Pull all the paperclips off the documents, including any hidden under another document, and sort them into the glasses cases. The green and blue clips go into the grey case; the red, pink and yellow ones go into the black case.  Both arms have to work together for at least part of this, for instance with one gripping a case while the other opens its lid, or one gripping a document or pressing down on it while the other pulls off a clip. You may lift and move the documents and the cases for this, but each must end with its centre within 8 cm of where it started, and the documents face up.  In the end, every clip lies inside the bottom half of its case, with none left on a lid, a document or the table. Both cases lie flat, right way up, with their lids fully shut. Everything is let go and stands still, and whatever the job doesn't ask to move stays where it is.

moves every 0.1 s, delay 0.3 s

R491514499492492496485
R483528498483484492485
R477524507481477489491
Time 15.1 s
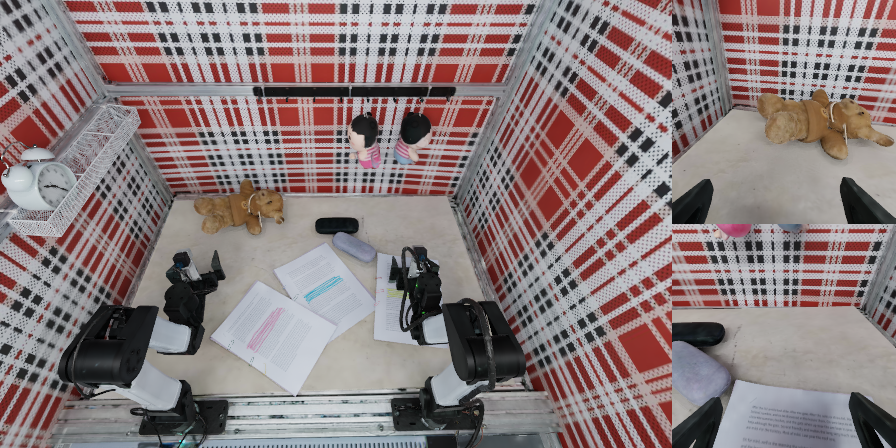C551 R558700382498522598600499503093 L403691376482502598598496518092

R475511517483472487500
R474499524486469488500
R473498525486467489500
R472505522485465490500
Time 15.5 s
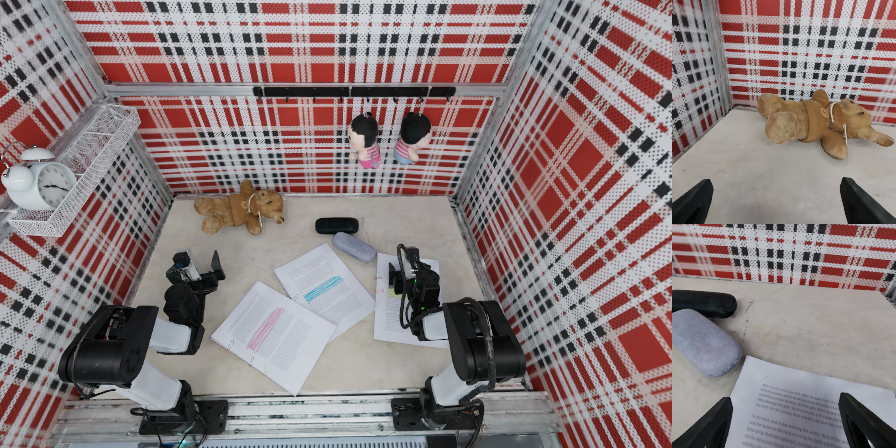C551 R553707383486535593598494517078 L403691376482502598598496518092

R472514520483465492500
R472518518483464494500
R471514517485464497500
R471511517487465500500
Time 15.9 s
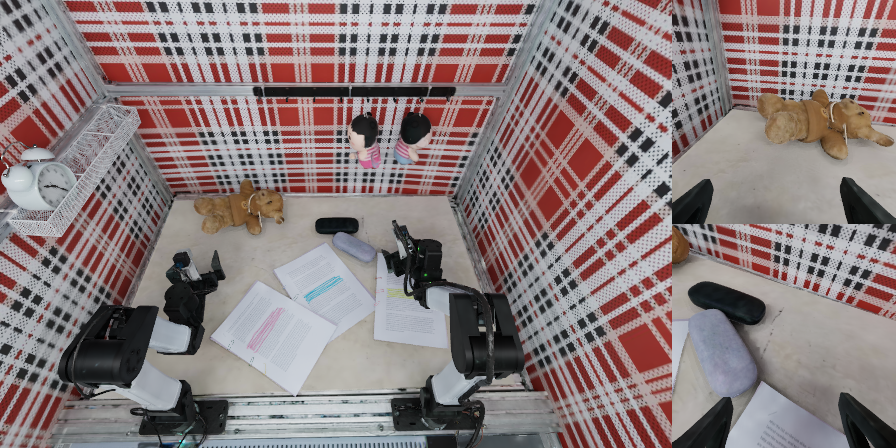C551 R546701395465544583588486545078 L403691376482502598598496518092

R472510515488465503500
R472511513489466506500
R473511512489467508500
R474510512490469511500
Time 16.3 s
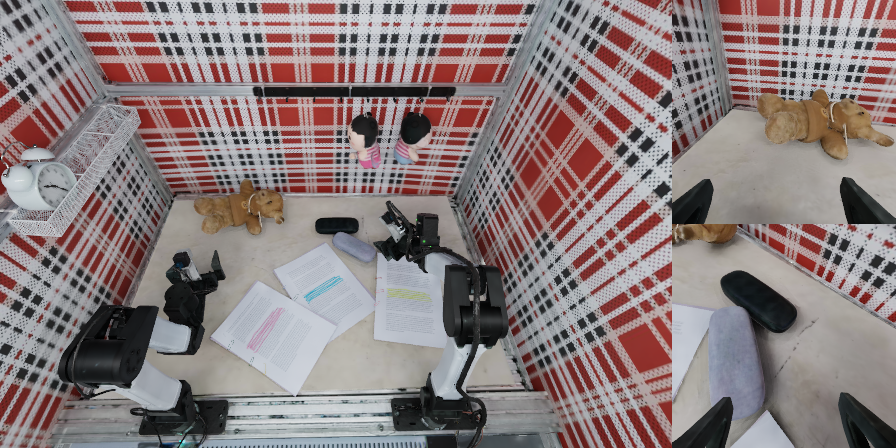C551 R538703406444554563569488571078 L403691376482502598598496518092

R475508514491471513500
R476509518494475514500
R478510521496478514500
R478515519498483512500
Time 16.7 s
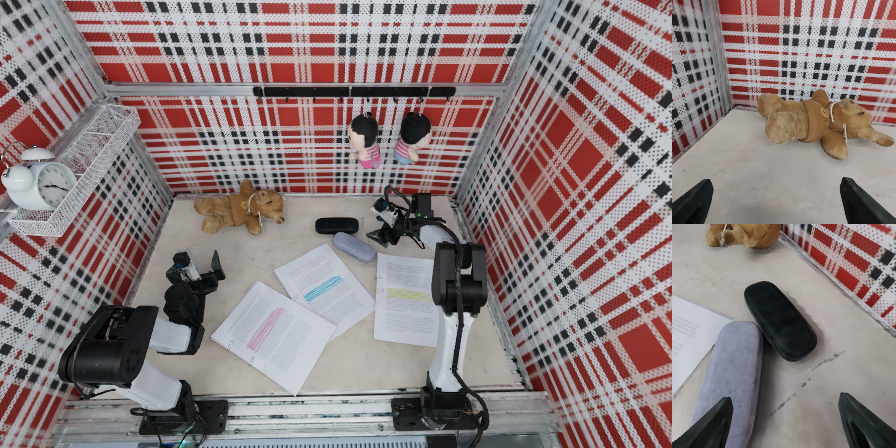C551 R531705417427554541545494589078 L403691376482502598598496518092

R478518516499486510500
R480519502496490508500
R481517494495492506500
R484511488494494505500
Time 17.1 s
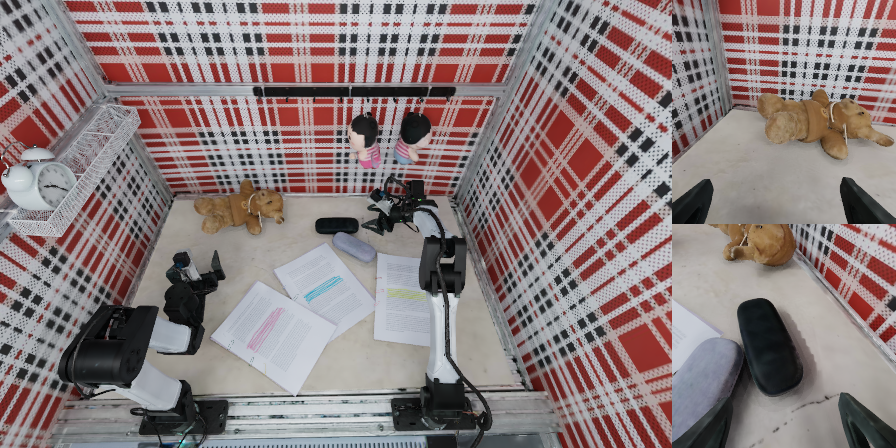C551 R527708430416546528529495595078 L403691376482502598598496518092

R488504490496496504500
R493501493497497504500
R495502493497497504500
R495501493497497504500
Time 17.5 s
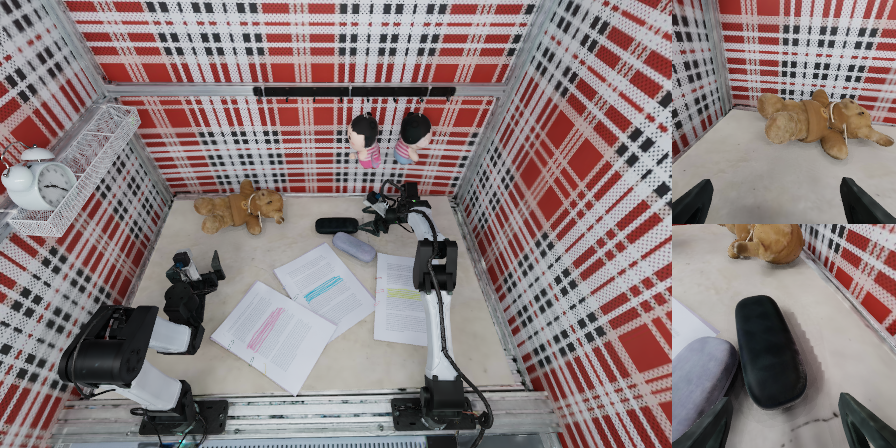C551 R523713431414544523525497597078 L403691376482502598598496518092

R495501493497497503500
R496502494497498503500
R496503496497498502500
R497503498
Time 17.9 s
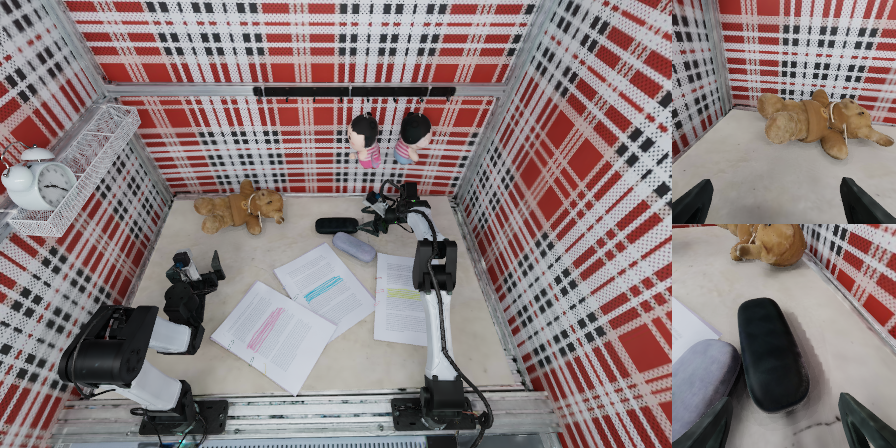C551 R523713430413543522524498597078 L403691376482502598598496518092

R498503499
R499501498
hold
R500498501
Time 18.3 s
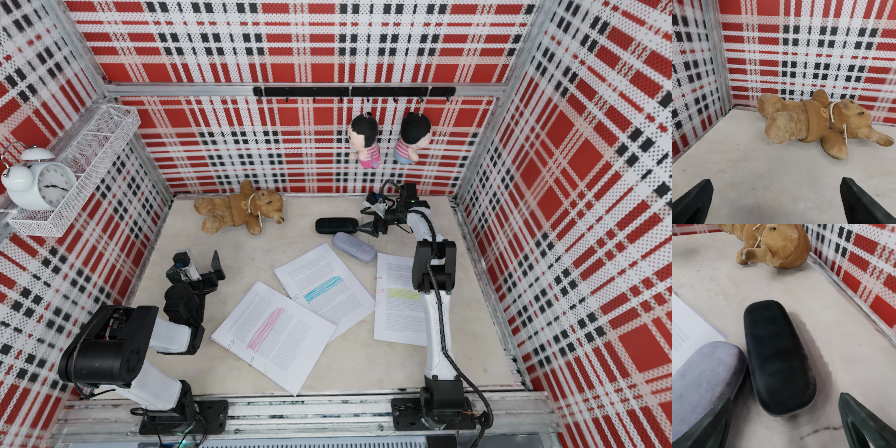C551 R522713429411542520522501597078 L403691376482502598598496518092

R500498501
R500498501
R500498501
R500498501
R500498501
R501498501
R501498501
R499499508504502500500
R497501515506504500500
R492512512505505500500
R488522507501505500500
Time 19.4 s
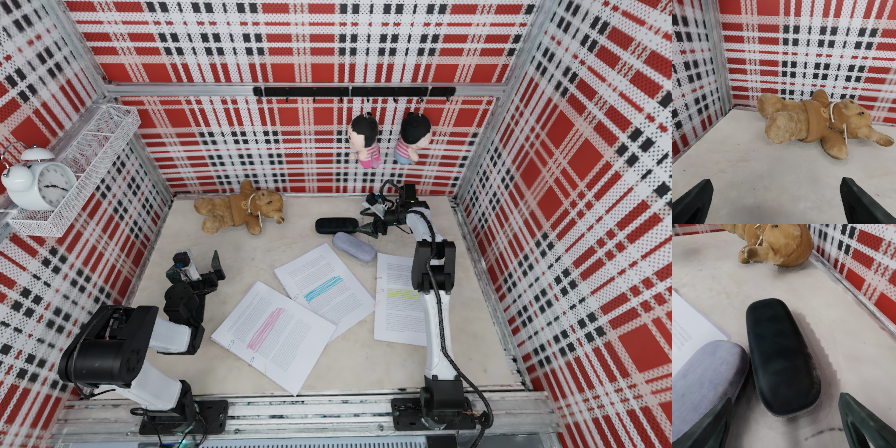C551 R521714429411542519522501598078 L403691376482502598598496518092

R488525503499505499500
R489517505501504499500
R494512507502504499500
R498512506501504498500
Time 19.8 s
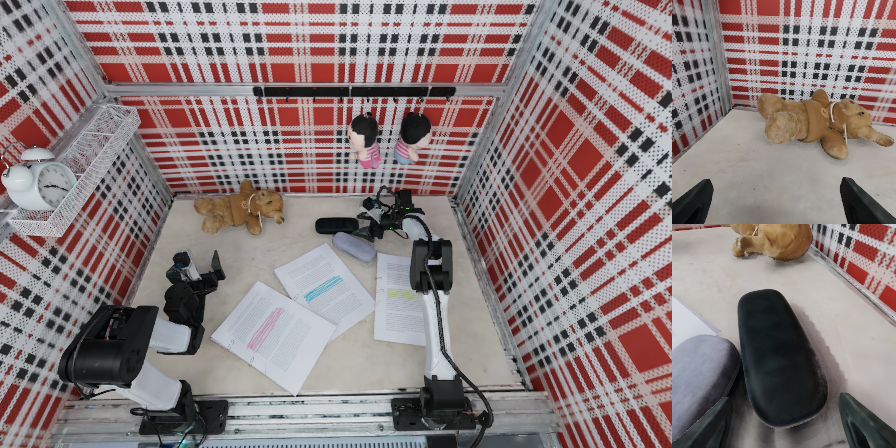C551 R518721429411541521523501597078 L403691376482502598598496518092

R501511505500504498500
R502512503499503498500
R503512502498503499500
R503511501498503499500
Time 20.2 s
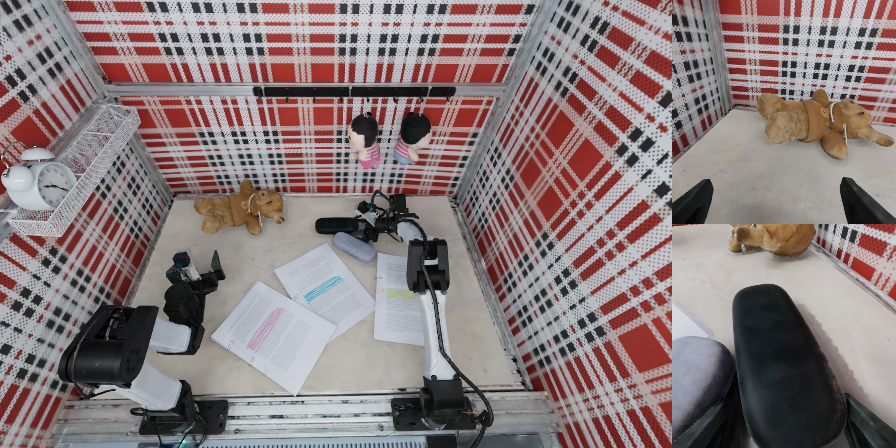C551 R515724430411541522524500597078 L403691376482502598598496518092

R502511501498503499500
R502512500498502498500
R502511500498502498500
R502510500498502499500
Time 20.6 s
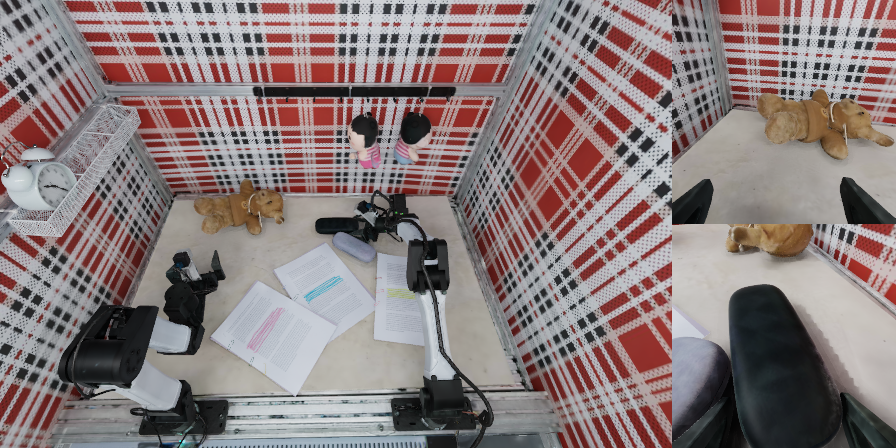C551 R515724430411540523525499597078 L403691376482502598598496518092

R502509500
R501507500
R501506500
R501506499
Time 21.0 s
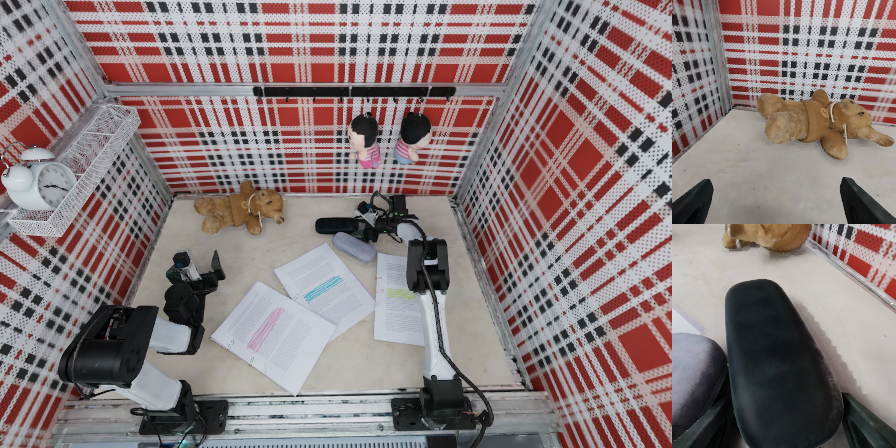C551 R515725431412541524526499597078 L403691376482502598598496518092

R501506499
R501506499
R501506499
R501505499
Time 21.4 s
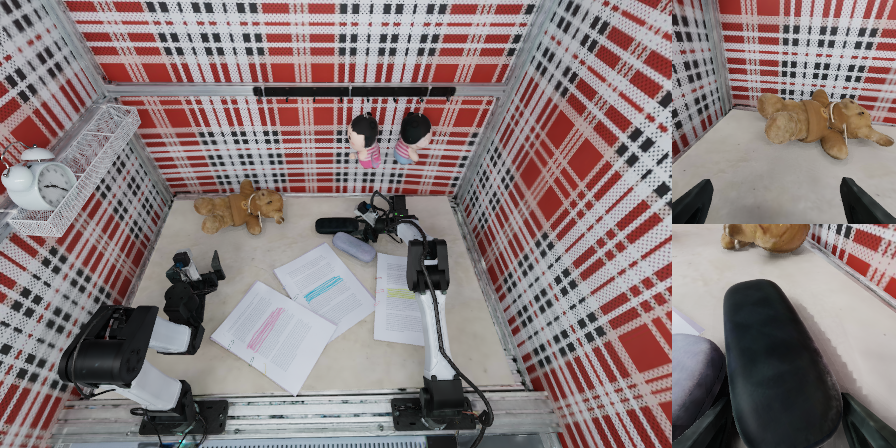C551 R515725431412541524527500596078 L403691376482502598598496518092

R501505499
R501505499
R501505499
R501505499
R501505499
R501505499
R501505500499500499460 L502508500496501501500
R501505500498500499460 L504516500492503502500
R502503503499501498460 L511526499485508504500
R502502505500501498460 L518532498479513507500
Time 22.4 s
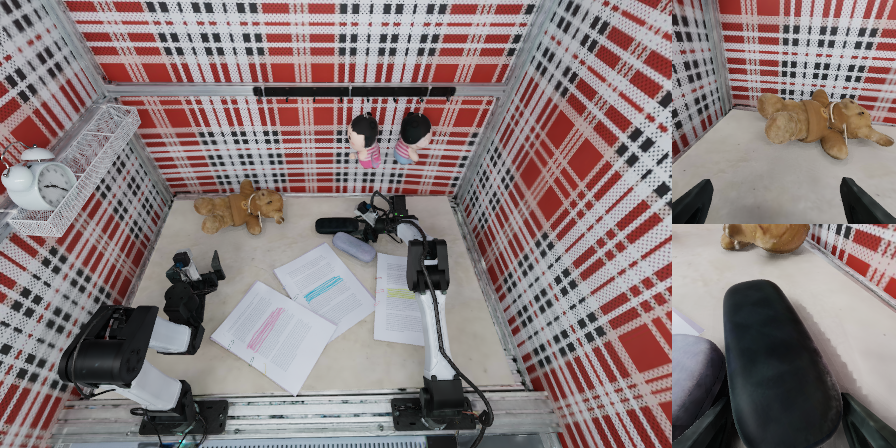C551 R515725431412540524526500596071 L403691376482502598598496518092

R502503502498501498460 L529519499479520510500
R502504500497501498490 L536504501480526512500
R502499499495501498490 L542492504482531513500
R502494500494501498490 L545490503481534513500
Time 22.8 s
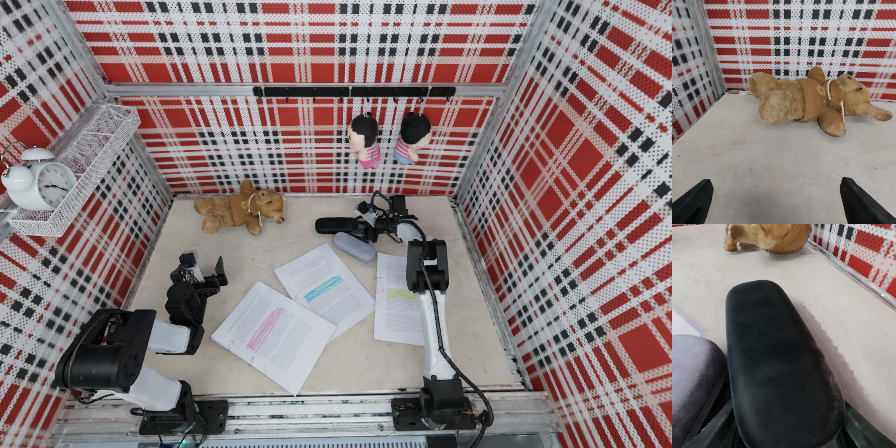C551 R515725431411540523526501597064 L406697375488515598599501512092

R502479500493501498490 L546498501479535512500
R502464500493502498490 L546503498478536511500
R502444501496502499490 L547504496480536509500
R501426502 L547500496482537508500
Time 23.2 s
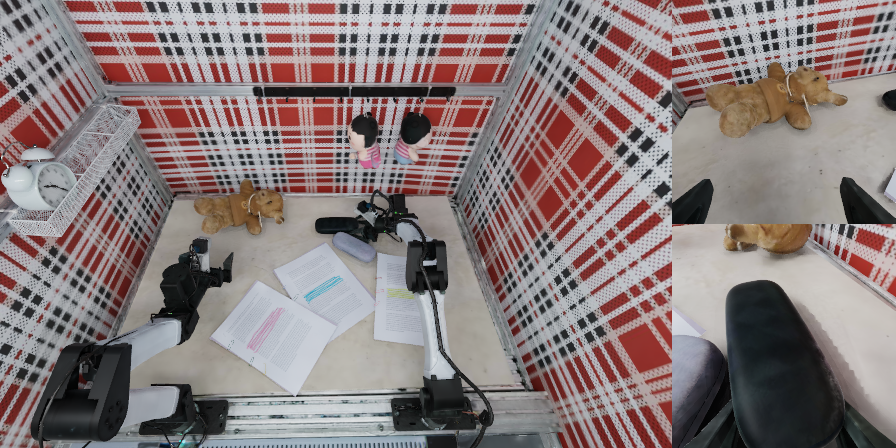C551 R515725431411541522525502597064 L416689378512526596598512484092

R497406504507499503490 L547502496482537505500
R494392505514497505490 L546503495483537503500
R488398491514495506490 L547503493484537500500
R483400480514494506490 L547500492486537498500
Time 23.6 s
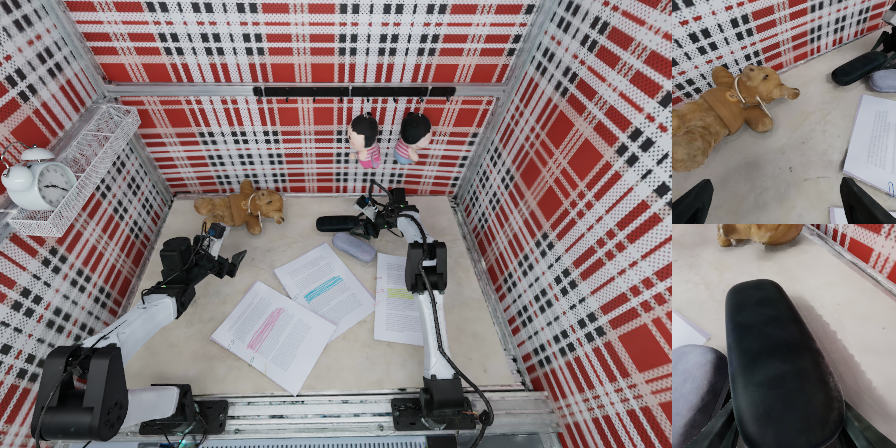C551 R516720431415548521529508595064 L428685381538542583587516452092

R475410465513492506490 L546498496488536496500
R467410461517490507490 L545495499490534494500
R462425458519489507490 L542496505492528493500
R462440459519489508490 L540498508494523492500
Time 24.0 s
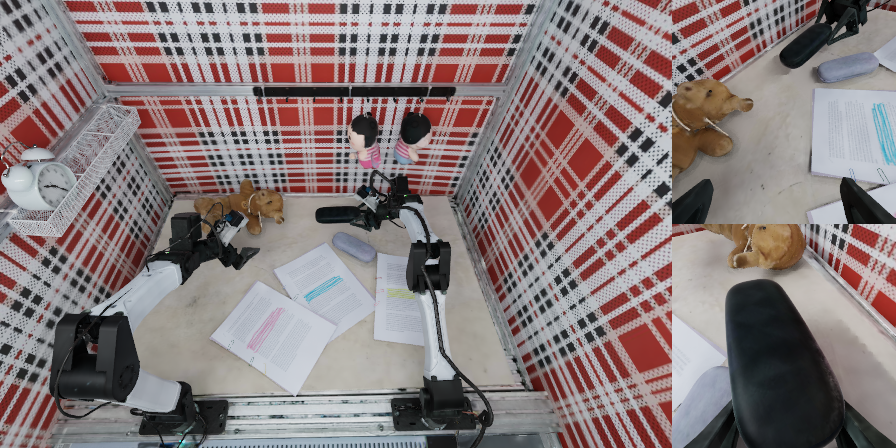C551 R515708429415549521528508596064 L440684385561552560566509425092

R465460458515489508490 L538504508496517493500
R468471460512490508490 L537508508497513495500
R474468470512492508490 L535512503497509496500
R479461479513493509490 L533513502498507497500
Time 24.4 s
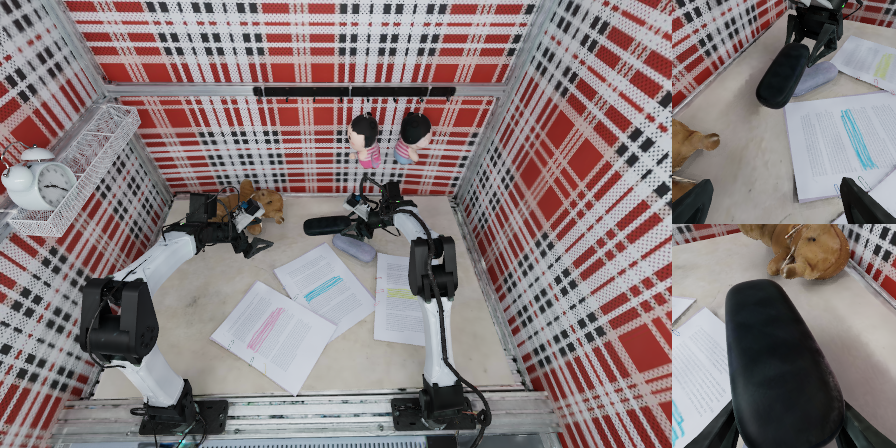C551 R506705412414549513520508598064 L452683390576552540546503411092

R486447495515495509490 L525509501498505497500
R490439504516496509490 L519507503498503497500
R492437508516497509490 L510503504499501497500
R492438507515497509490 L506499504
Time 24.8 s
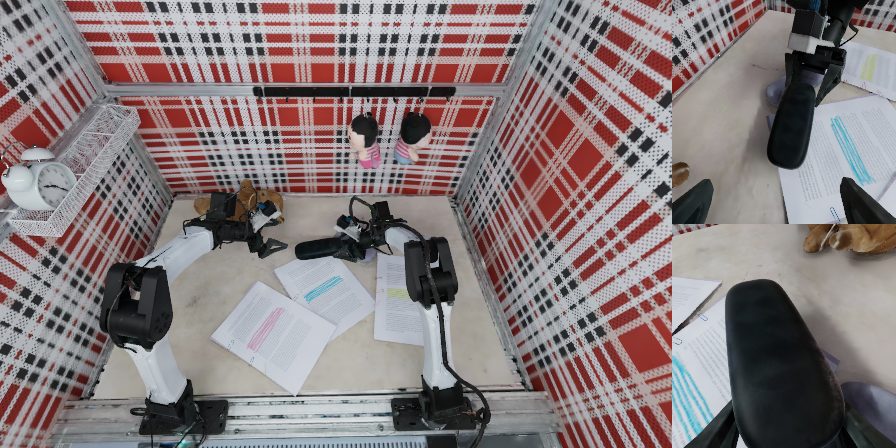C551 R500715399414551505514514598064 L462688391580551532537499407092

R492439507514497509490 L503497503
R492440506514497509490 L503498502
R493444505512497509490 L502499501
R493453503510497508490 L502500501
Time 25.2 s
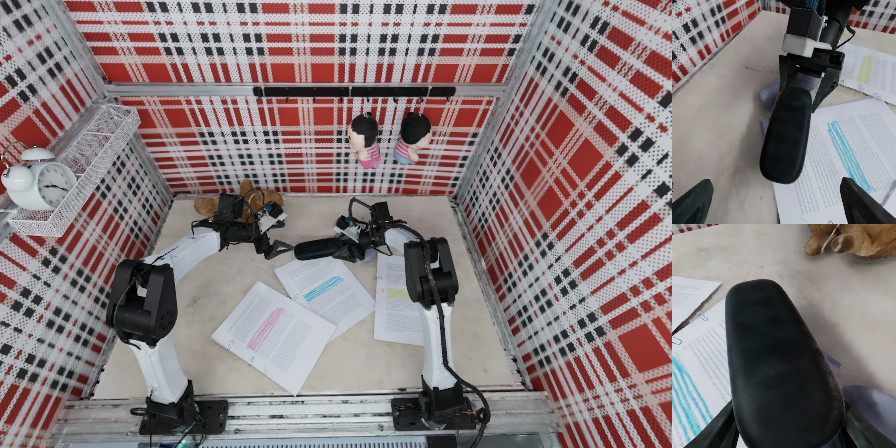C551 R500714399414550506514511598064 L466689392581551530536498407092

R495467501506498506490 L502499501
R497483500502499504490 L502498500
R498496500 L502497499
R499502500 L501498499
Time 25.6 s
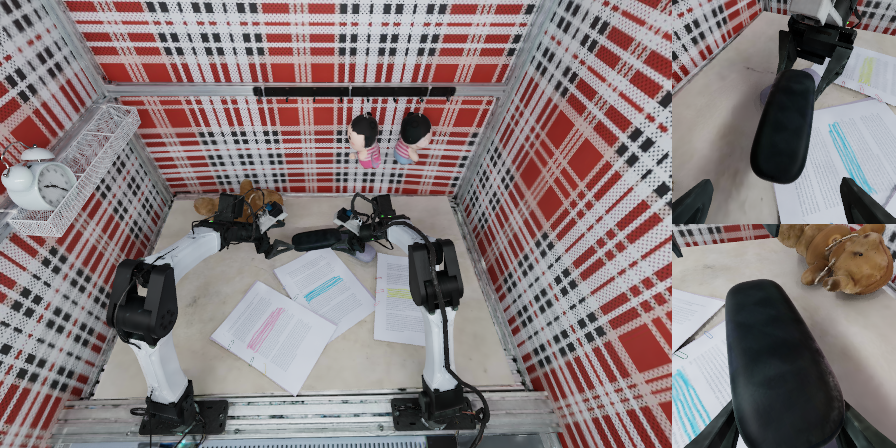C551 R499702401411545510512501599064 L466689392581550530536498407092

R500503500
R500504500
R500504500
R500504500
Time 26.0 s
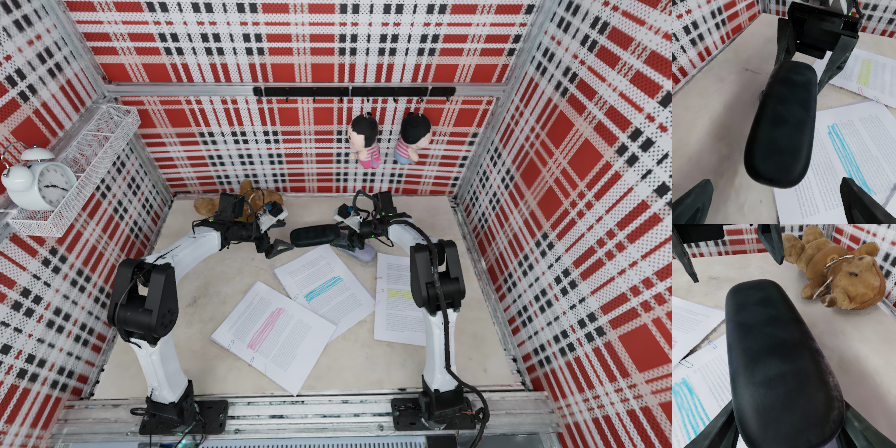C551 R498698401410542510511500599064 L466689392582550530536497407092

R500504500
R501504500
R501504500
R501504500
R501503500
R501504500 L504499503501500500500
R501504500 L508499506502500499500
R501503500 L514503509502501498500
R501503500 L520509509
R501503500 L521513506500502499500
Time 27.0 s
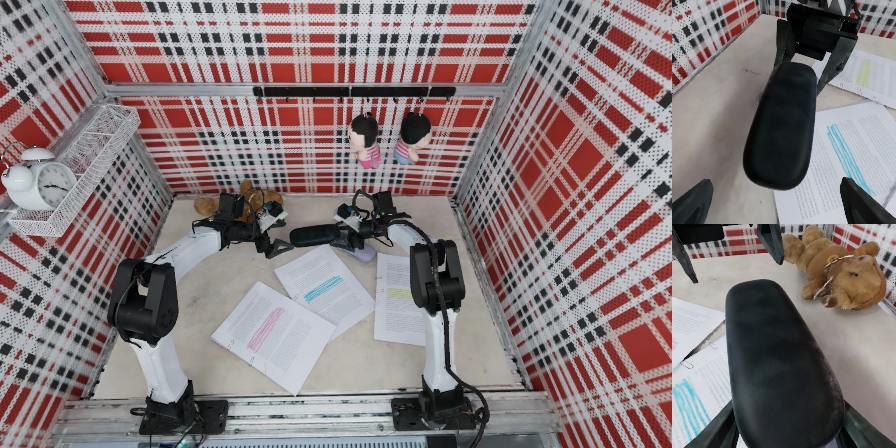C551 R498698401410542509511501599064 L466689392582549530536497407092

R501503500 L519513504
R501503500 L512509505
R501503500 L507505506
R501503500 L503503506
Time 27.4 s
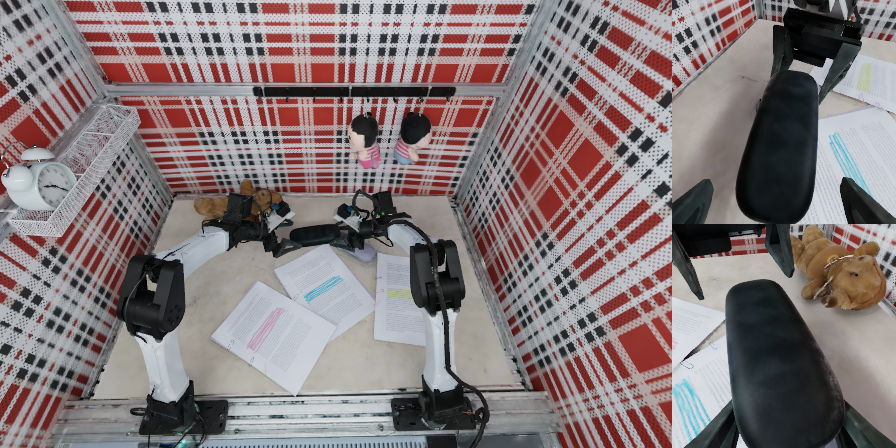C551 R498698401410542509511501599064 L472691394583548528533498406092

R501503500 L501503505
R501503500 L500504504
R500502500 L499504504
R500502500 L499505503
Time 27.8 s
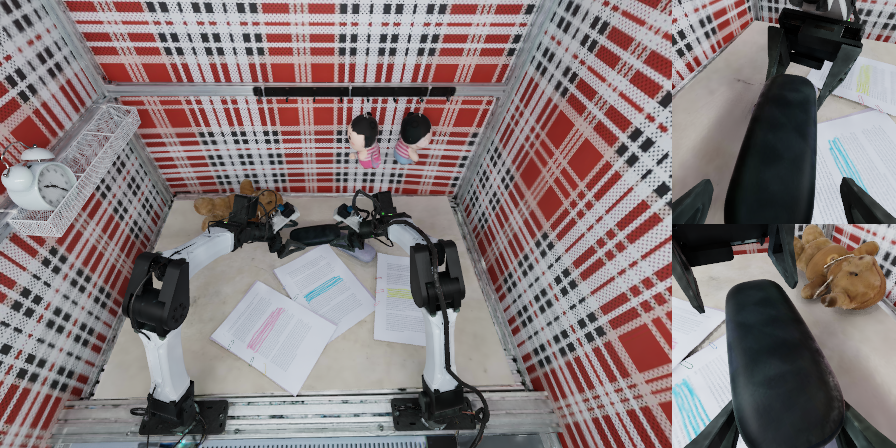C551 R498698401410542510511501599064 L475692395584547527532498405092

R500502500 L499505503
R500502500 L499505503
R500502500 L499504502
R500502500 L499502502
hold
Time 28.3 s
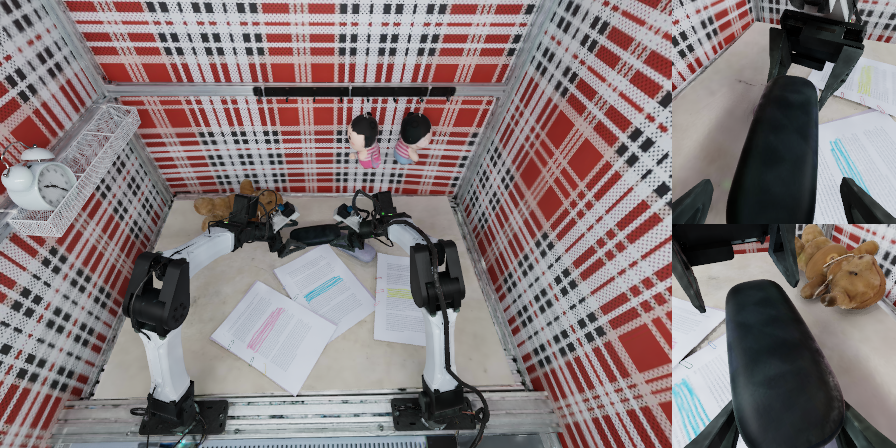C551 R498698401410542510511501599064 L475692395584546528533498405092

hold
hold
hold
hold
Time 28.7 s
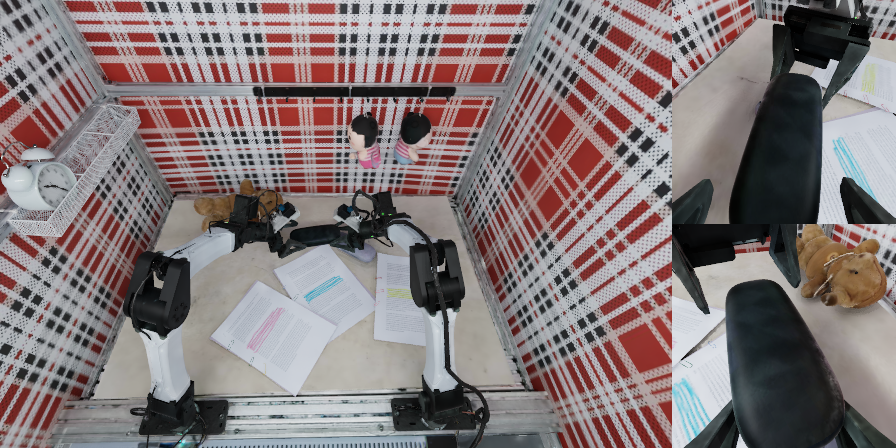C551 R498699401410542510511501599064 L475693396583547529534498406092

L500501500499501500460
L500502499499501500460
L500503499499501500460
L500504498499500500460
R500498500501499500490 L499505497498500500460
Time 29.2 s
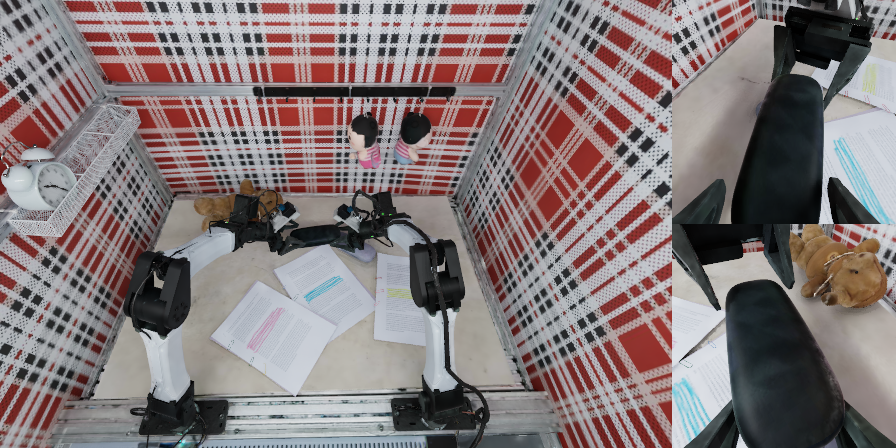C551 R498699401410542510511501599064 L475693396583547529534498406066

R500498501502499500490 L499506496497501500460
R499496503505499501490 L499507493494501500490
R499495506508499501490 L499508490490501499490
R498495507512499502490 L499507489485501499490
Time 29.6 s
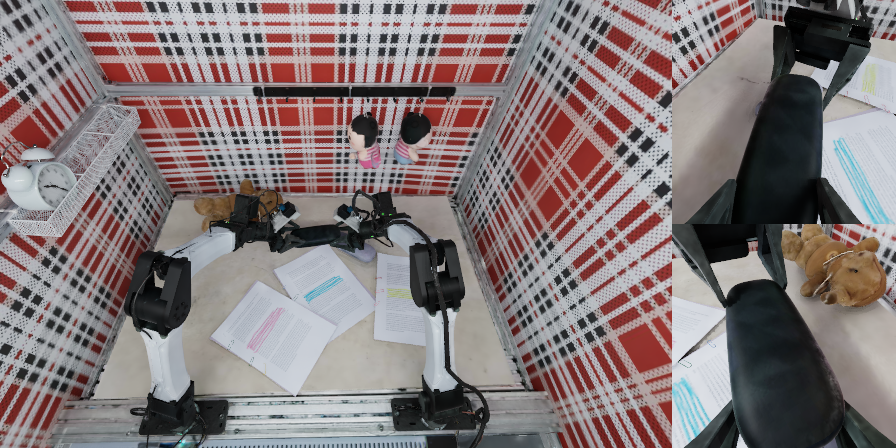C551 R498699401410542510511501599063 L475693396583547529533498406058

R498494508516499503490 L499506488481502498490
R498495508519499503490 L499504487476502497490
R499493508521499503490 L499501486474502496490
R498489508523499504490 L500497486473502495490
R499486509525499504490 L500494486472502494490
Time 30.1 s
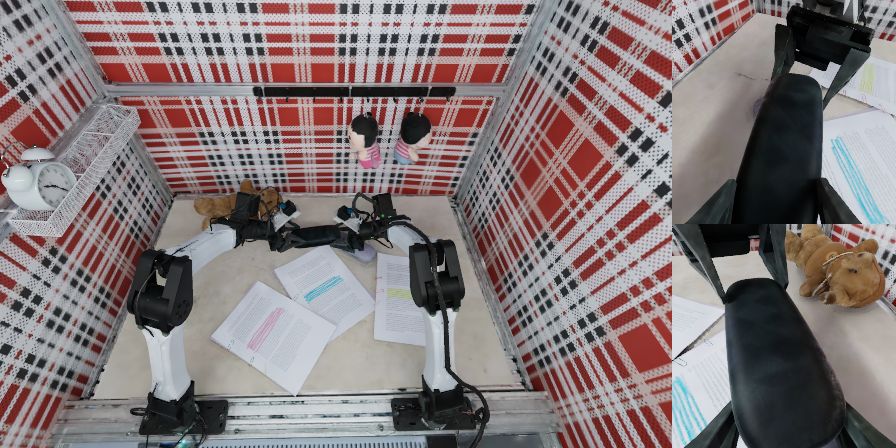C551 R498701401410541511511498599063 L475694396583550525533492406058

R499485508526499503490 L500492486472502493490
R499482508527498503490 L500489486472502491490
R499482507525498502490 L499487489475501491490
R499483505524498502490 L499485492477501491490
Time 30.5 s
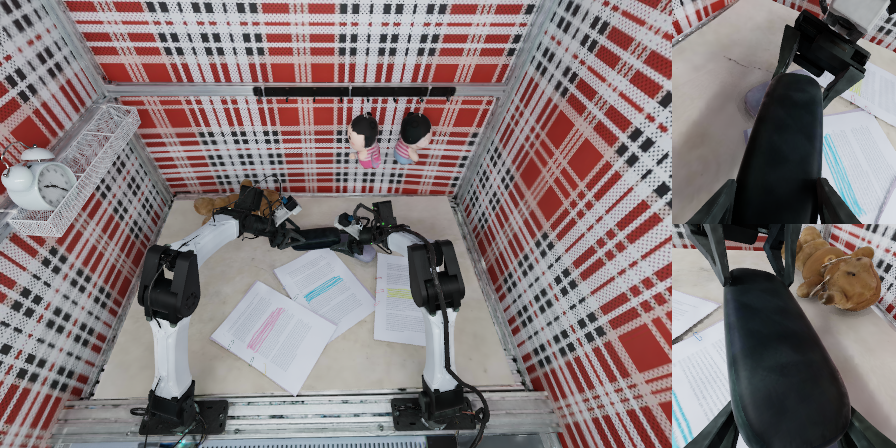C551 R498704401408538515511489599064 L475695397583554516533477409058

R500485504521498501490 L500485493481501491490
R500486502519498501490 L500486494484501491490
R499486501516498500490 L500487492488500492490
R499486500515498500490 L499487491490500492490
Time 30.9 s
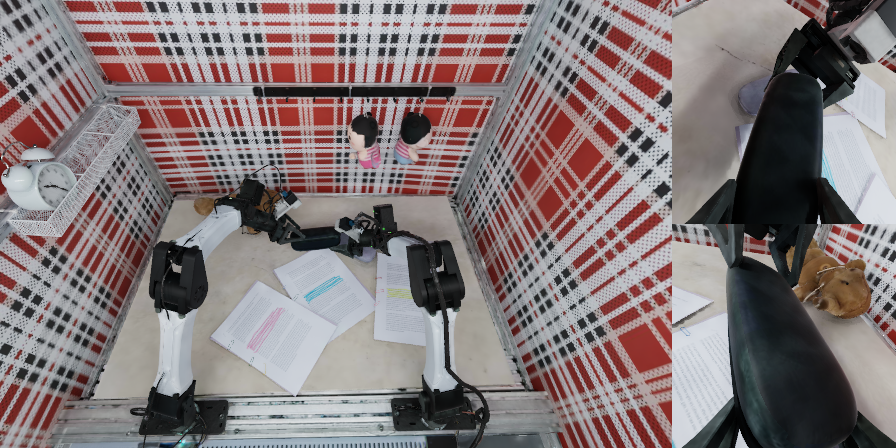C551 R498705402408534519512479597065 L475694399584554508532463413058

R499485500514498500490 L499487491491500493490
R499485500513498500490 L499487491492500493490
R499485500512498500490 L499487492492500493490
R499485501512498499490 L500487492492500493490
